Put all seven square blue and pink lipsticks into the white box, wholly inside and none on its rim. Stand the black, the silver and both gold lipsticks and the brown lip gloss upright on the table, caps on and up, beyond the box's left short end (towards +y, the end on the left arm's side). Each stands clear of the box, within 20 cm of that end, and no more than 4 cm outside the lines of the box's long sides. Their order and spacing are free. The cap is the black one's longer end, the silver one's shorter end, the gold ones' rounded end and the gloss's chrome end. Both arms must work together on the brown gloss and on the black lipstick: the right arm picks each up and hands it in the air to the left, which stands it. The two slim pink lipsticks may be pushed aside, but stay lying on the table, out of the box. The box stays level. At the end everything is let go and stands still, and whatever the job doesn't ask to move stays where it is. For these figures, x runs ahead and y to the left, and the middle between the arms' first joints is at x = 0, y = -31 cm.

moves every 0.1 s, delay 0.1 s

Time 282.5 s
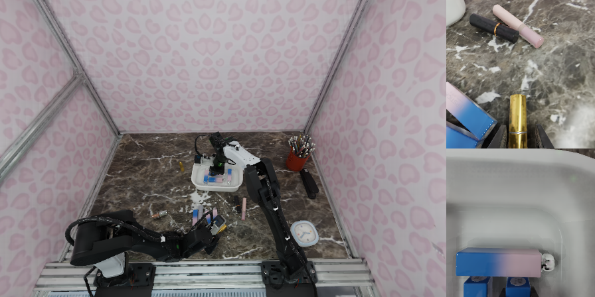C551 R488718386467594498504503600019 L502719315560561552565501424028

L496508499
L495506499
L494505499
L494505499
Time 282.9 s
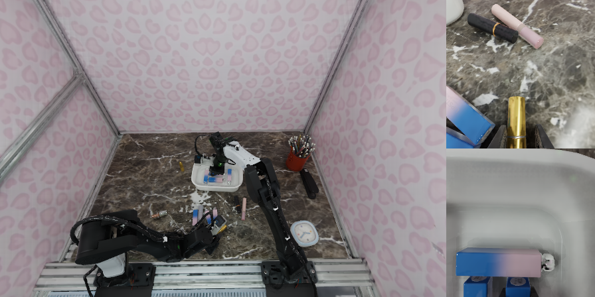C551 R488718386467594498504503600019 L502719315560561552565500424028

L493506499
L493506499
L495505499
L497503500
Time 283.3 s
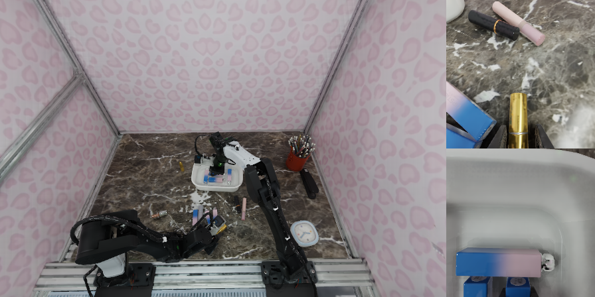C551 R488718386467594498504503600019 L501720315560561552565501424028

L499501500
hold
hold
hold
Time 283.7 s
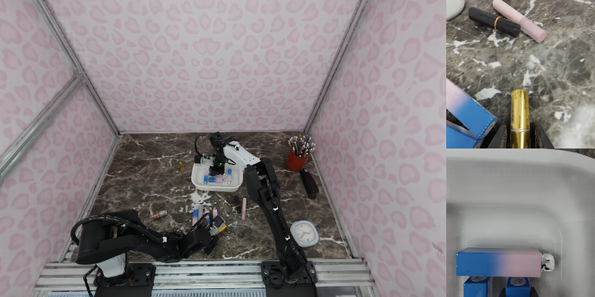C551 R488718386467594498504503600019 L500721315560561552565501424028

hold
R500500500500500500519 L500500500500500500473
R500500500500500500519 L500500500500500500473
R500500500500500500516 L500500500500500500484
L500500500500500500484
